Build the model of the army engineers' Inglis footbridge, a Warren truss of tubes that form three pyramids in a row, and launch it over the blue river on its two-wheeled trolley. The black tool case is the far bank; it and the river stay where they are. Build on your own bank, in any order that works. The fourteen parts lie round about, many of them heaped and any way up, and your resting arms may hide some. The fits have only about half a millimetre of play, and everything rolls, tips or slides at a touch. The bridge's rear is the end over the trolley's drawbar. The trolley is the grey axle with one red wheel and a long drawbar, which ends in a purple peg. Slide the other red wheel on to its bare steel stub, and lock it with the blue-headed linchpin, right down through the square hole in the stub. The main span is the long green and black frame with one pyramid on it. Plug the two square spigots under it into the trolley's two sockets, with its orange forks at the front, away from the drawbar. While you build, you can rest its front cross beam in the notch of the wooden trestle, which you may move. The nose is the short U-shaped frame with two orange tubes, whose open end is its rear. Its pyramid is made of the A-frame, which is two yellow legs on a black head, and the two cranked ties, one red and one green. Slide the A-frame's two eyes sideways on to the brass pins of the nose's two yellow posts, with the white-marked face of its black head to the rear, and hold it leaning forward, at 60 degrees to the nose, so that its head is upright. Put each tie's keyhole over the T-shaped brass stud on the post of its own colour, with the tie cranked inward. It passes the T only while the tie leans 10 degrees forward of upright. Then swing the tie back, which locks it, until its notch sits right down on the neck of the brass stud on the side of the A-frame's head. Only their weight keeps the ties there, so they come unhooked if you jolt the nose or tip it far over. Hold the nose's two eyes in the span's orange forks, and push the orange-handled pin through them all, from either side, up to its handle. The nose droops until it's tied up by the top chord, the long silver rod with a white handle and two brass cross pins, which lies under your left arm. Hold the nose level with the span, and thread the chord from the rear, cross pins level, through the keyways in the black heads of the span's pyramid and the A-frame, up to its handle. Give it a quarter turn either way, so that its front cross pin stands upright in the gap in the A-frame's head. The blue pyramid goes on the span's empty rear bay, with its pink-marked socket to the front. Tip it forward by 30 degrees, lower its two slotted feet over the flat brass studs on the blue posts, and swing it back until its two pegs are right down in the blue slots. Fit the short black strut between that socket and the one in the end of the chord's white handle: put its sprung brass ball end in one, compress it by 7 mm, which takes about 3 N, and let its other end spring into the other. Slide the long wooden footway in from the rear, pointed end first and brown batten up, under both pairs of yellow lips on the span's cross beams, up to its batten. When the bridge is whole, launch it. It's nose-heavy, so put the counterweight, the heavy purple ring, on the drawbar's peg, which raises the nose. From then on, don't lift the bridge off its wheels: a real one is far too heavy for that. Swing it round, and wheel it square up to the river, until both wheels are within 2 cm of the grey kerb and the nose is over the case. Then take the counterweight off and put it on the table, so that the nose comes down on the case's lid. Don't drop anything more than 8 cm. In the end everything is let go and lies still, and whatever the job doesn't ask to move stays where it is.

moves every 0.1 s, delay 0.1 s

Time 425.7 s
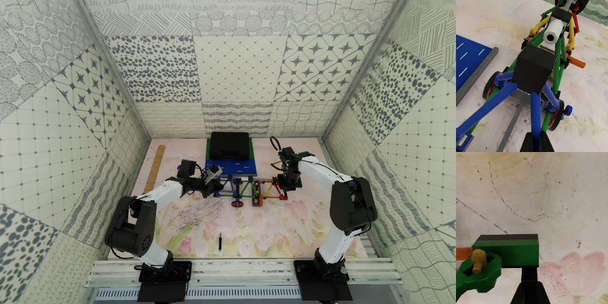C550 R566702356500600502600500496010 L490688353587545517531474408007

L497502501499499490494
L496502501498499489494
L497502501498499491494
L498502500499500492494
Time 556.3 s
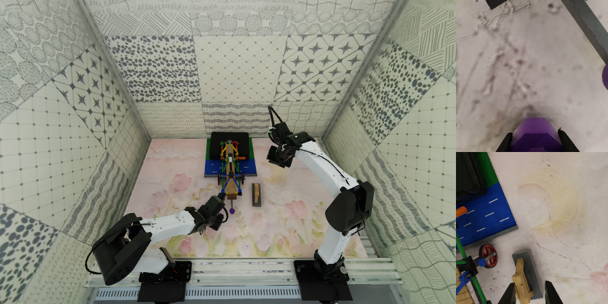C550 R550671377495593537593518466025 L482716329522589540587500451038

L495512494497500501500
L497507496
L499503498
L498503498
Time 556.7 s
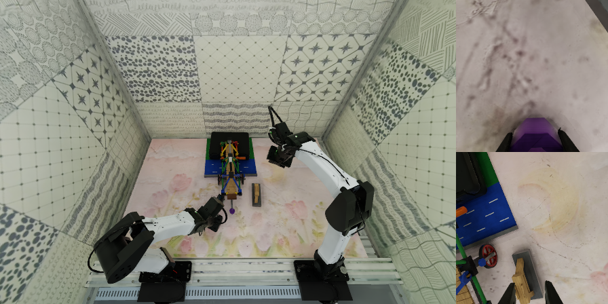C550 R550671377495593537593518466025 L481718328522590538587499451038

L498503498
L498503497
L497503498
L497503498
L498503498
L498503497499500502514
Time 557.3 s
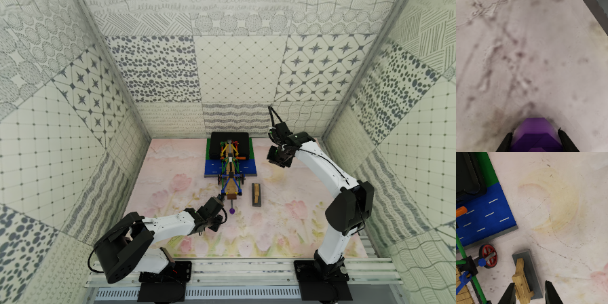C550 R550671377495593537593518466025 L482718328522590538587499451038

L497503498499500502512
L498502498499500501508
hold
hold
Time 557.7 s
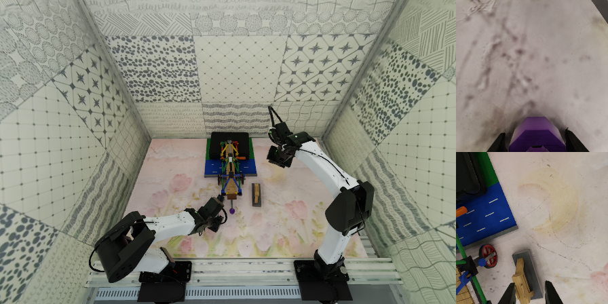C550 R550671377495593537593518466025 L481719328522590538587500451050

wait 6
L498492496
L498484493500501501500
L497475492
L500467496
L503460500
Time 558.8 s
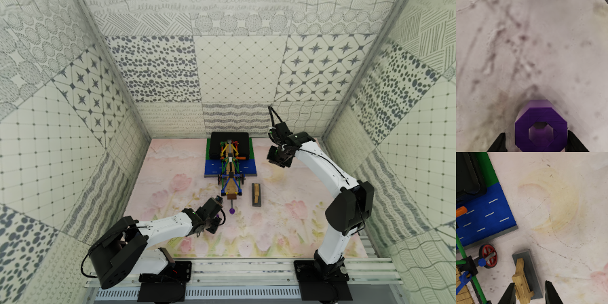C550 R550671377495593537593518466025 L478715324520591536587501451050

L505456502
L504455502
L503455501
L501467501
